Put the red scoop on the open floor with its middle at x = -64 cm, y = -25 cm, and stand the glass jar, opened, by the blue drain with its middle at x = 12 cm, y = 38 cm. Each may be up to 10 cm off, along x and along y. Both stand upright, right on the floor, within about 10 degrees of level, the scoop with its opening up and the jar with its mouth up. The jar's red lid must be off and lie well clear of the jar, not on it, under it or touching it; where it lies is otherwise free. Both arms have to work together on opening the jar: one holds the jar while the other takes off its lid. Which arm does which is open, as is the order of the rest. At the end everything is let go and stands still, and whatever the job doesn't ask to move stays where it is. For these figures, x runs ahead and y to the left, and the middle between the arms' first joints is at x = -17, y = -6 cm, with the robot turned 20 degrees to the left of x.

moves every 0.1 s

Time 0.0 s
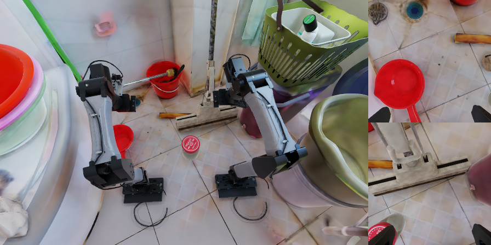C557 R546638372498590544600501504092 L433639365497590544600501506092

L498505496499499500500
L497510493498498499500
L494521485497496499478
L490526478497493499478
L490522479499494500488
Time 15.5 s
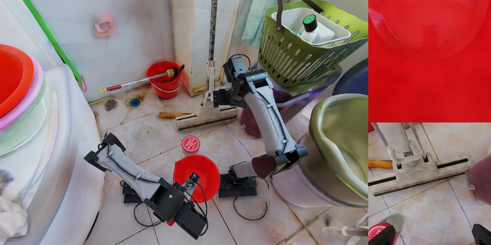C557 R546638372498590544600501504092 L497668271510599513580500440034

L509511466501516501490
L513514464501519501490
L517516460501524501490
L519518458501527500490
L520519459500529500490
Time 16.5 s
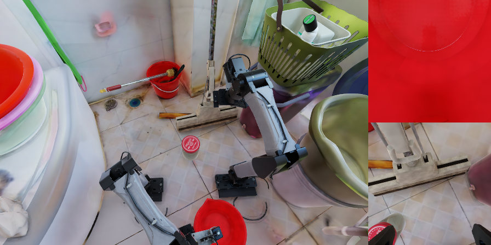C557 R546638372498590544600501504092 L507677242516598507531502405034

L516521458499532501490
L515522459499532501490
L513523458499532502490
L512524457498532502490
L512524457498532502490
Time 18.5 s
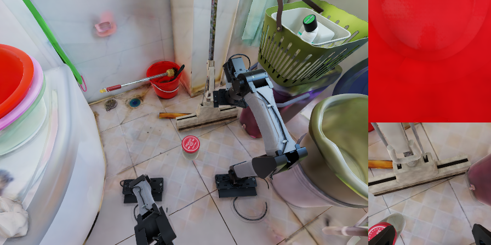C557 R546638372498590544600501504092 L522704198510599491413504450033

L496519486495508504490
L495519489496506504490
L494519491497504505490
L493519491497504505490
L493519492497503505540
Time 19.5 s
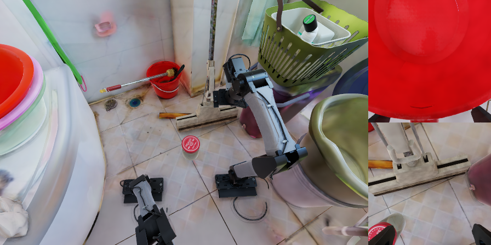C557 R546638372498590544600501504092 L523697193509598483411501455091

L494447514502500503500
L491470516504500504500
L489493519506500505500
L491497516505500504500
L494496512503499503500
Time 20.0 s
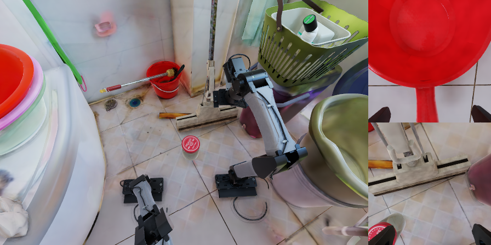C557 R546638372498590544600501504092 L522688194509598483410501456091

L495495511503499503500
L496495509502499502500
L498495507
L501494503
L501494502
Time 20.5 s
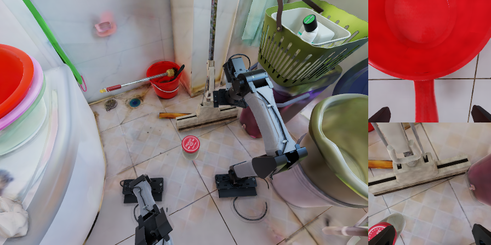C557 R546638372498590544600501504092 L521688196506599487410499456091

L501493501
L500494500
L500495499
L500497499
hold
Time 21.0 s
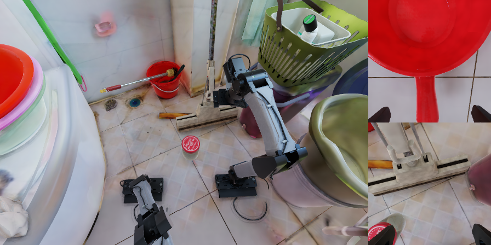C557 R546638372498590544600501504092 L521687197507599486410500456091

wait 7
R501495500502500500500 L499500504500498500500
R501489501505500500500 L497499509501496501500
R503475502511499501500 L494497523501490501500
R505460503518499501500 L493491533500484500500
R506447504523498502500 L493488540499480499500
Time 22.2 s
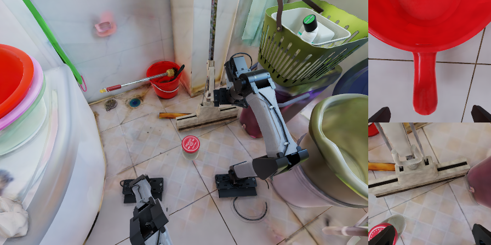C557 R546634372496587549600502505092 L516687206503600491415498448091

R507441504527498501500 L497485538497478497500
R507447506525499501500 L499489531497480497500
R507449507524499500500 L499493532499479497500
R507447509525499500500 L498495534500479498500
R506448509524499500500 L498496533501480498500
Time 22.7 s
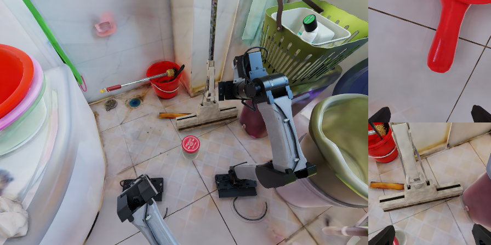C557 R547618373493572569600502508092 L512683221504599491430496429091

R507447507524499500500 L498494535501479498500
R508447507524500501500 L498494537501478498500
R508451507522500501500 L497495537501480498500
R507458506519501501500 L497495539502480498500
R505463505517500500500 L496495541502479498500
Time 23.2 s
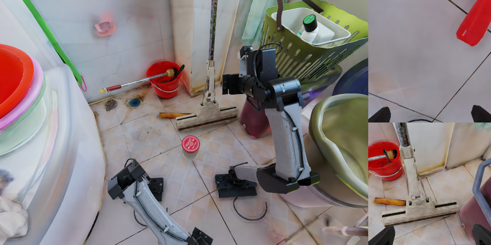C557 R548607374491559580599501510092 L508679235505599491449495414091

R505468504515500501500 L496497538503480498500
R505473503513501501500 L496496541504480499500
R504476502511501501500 L495496543505480499500
R502479502509500501500 L494498542505481500500
R502482502508501501500 L490498546506480501500
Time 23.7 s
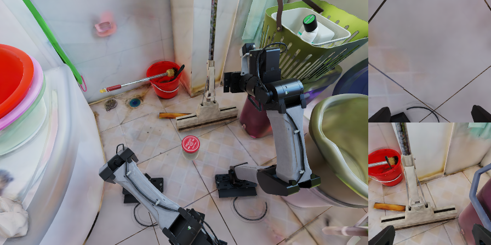C557 R549604374491555583599500511092 L506676249508599491471493404091

R502482502508501501500 L489498548506480502500
R502482502508501501500 L489499546507481502500
R502484501507501501500 L488498547507481502500
R503487500506501500500 L487498548507481503500
R502492500503501500500 L487499546507482503500
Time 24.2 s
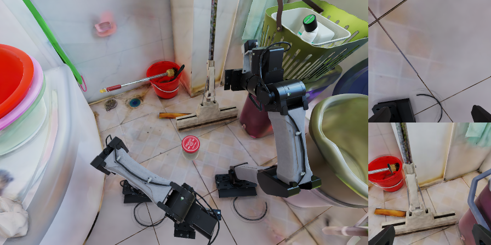C557 R549600375491549587599500510092 L503673265508599493496493400091

R502497500 L490500548507482504500
L492502550507483504500
R500503502 L493503550507485504500
R500504502 L495504549506487504500
R500504502 L498505549505490504500
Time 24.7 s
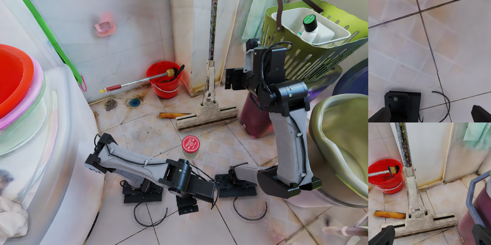C557 R550599374491548588600500510092 L503672282508600496521494402091

R500504501 L500506550505491505500
R500504501 L498506536505496505500
R500504501 L499506534504498505500
R500504501 L501507537503497506500
R500503501 L503507546503494506500
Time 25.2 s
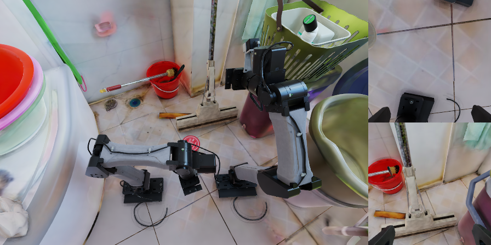C557 R550599375491548587600500510092 L504673298507600499535496406091

R500503501 L503507534502497506500
R499503500 L506504533502498504500
R499502499 L509501537502497503500
L512501545502494503500
L510502534502496503500
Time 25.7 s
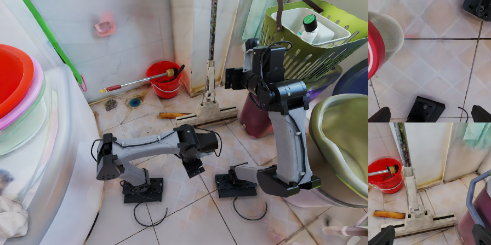C557 R550599375492548587600500510092 L506674313503600499546498411091

L510502534501497502500
L510502538501496502500
L513502546501494502500
L511503535501496502500
L511504534501496502500
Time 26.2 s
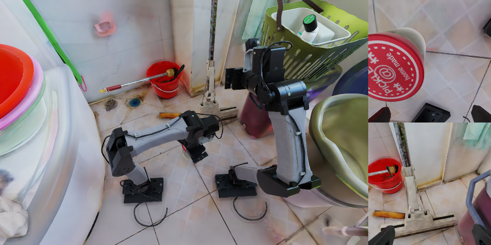C557 R550599375492548587600500509092 L509675327502600499555498417091

L511504538501495502500
L512504545501493502500
L509505536500495503500
L508505530500496503500
L507504526500497503500
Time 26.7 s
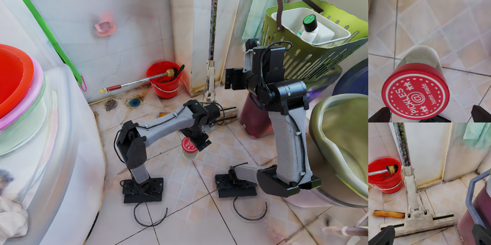C557 R550599375492549587600500509092 L513675340502600500563498423091

L505504525500497503500
L502506522499497504500
L501506518499498504500
L500506514499499505500
L499506509499500505500
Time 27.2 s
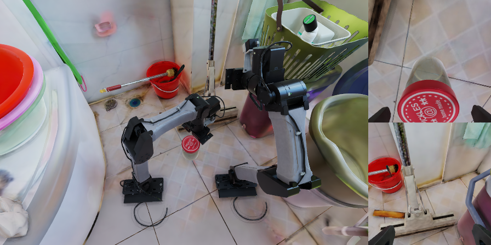C557 R550599375492549587600500509092 L515675347503600500567498426091

L499506508499500505500
L498506510499500505500
L499506512499499505500
L499506513499499505500
L498507510499499505500
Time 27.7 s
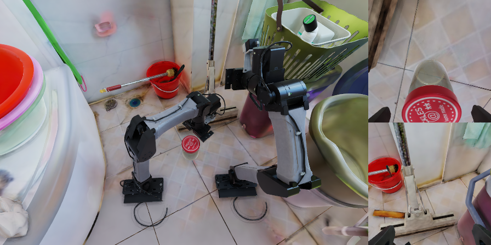C557 R550599375492549587600500509092 L515675350503600500569498428091

L497507507498500505500
L497506505499501505500
L497506504499501505500
L498506503499501505500
L498506503499501505500
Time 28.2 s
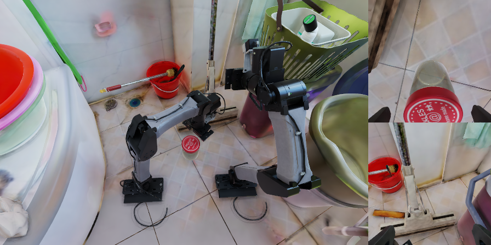C557 R550600375492549587600500509092 L516675351502600500569498428091

L498506503499501504500
L497504501
L497501501
L498499502
L499499502
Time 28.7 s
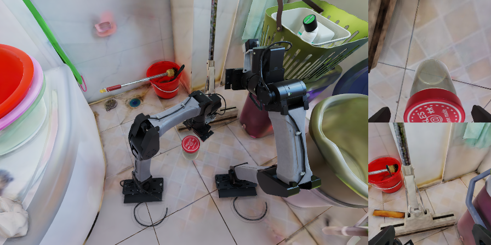C557 R550600375492549587600500509092 L515676351500600498569499427091

L499500502
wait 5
L502505499
L505510498
L504515497
L503518496
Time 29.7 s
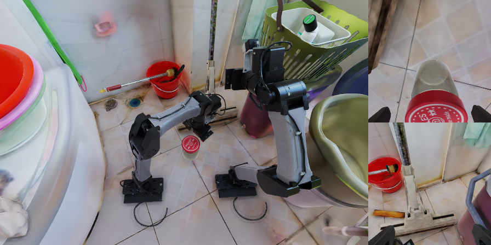C557 R550600375492549587600500509092 L515678351498600498569500427091

L502518496
L504514497
L505511498502500497500
L504509497502500497500
L503507496502500497500
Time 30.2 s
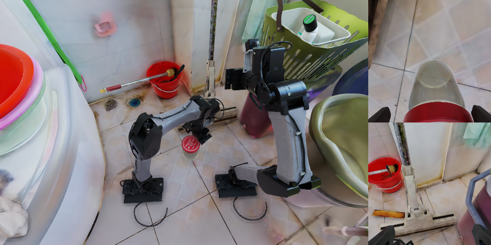C557 R550599375492549587600500509092 L513684350496600496569500427091

L503505495502500497500
L504501496503500496500
L505498497503500496500
L505495497503499496500
L504494498503499496500
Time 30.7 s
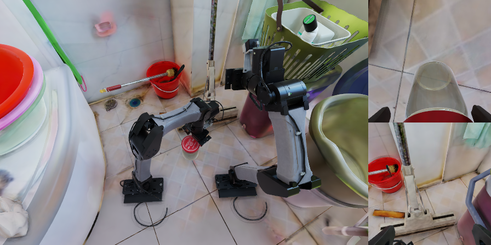C557 R550599375492549587600500509092 L513686350496600496569500427092

L504494497503499496500
L504494497503499496500
L504494498503499497500
L503495499502499497500
L501498500
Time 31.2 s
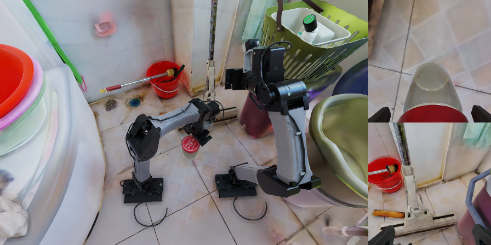C557 R550599375492549587600500509092 L514685349499600499569500428092

hold
hold
hold
L499501498
L498501495
L497500493
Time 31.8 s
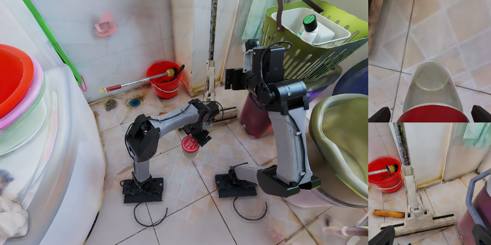C557 R550599375492549587600500509092 L513685348499600499569500428092

L496499493
L497499494
L497499494
L498500496
L500500497
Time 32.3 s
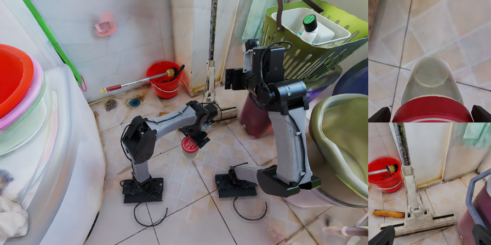C557 R550599375492549587600500509092 L512685347499600499570500428092

L501500499500501500481
L501500498500501500481
L500500499499501500486
L500499499499501500486
L501500499500501500486
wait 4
L500497499
L500494499
L496488501500499500490
L492481502499497500490
R499501500 L478477506500492500490
